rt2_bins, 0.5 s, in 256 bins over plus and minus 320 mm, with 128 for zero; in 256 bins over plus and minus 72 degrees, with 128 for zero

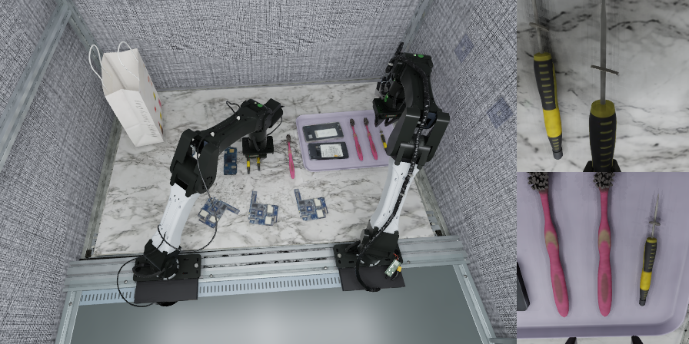R 424 -430 120, -2 0 -100, -2 -100 0, 31. L 349 8 53, 0 0 -100, -1 -100 0, 8. Camera -169 23 902, 48 -1 -88, -6 -100 -2

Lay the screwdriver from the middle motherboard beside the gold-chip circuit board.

0 128 128 128 128 128 128 169 127 128 117 129 129 129 255
